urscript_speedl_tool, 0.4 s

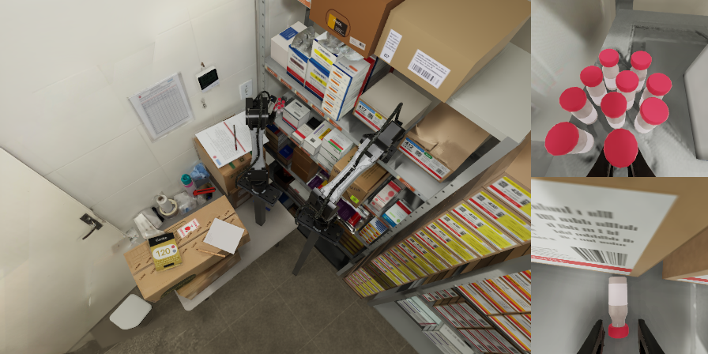R 443 1036 627, 40 78 48, 77 -1 -63, 32. L 42 1395 1073, 48 55 68, 81 2 -58, 14. Camera 1407, 0 90 44, 100 0 0

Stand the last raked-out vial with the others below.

speedl(in_tool([0.000, -0.001, 0.000, 0.01, -0.01, 0.01]), a=5) # right
rq_move(182) # right
speedl(in_tool([0.002, -0.001, -0.001, 0.00, 0.00, 0.00]), a=5) # left
rq_move(186) # left
